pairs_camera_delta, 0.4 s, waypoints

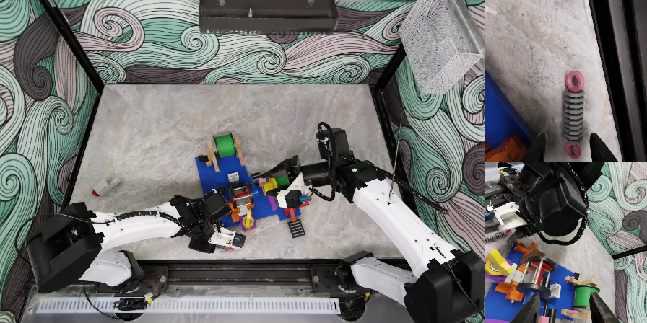R 64 58 718, -92 20 33, -31 -89 -32, 46. L -84 239 853, 23 51 83, -27 85 -45, 43. Camera 890, 1 -48 -88

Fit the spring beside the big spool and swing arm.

R: position x=+1 y=-1 z=+0 grip=-1 | L: position x=+0 y=+9 z=+4 rotation rx=-0.3 ry=+0.2 rz=+0.0 grip=+1
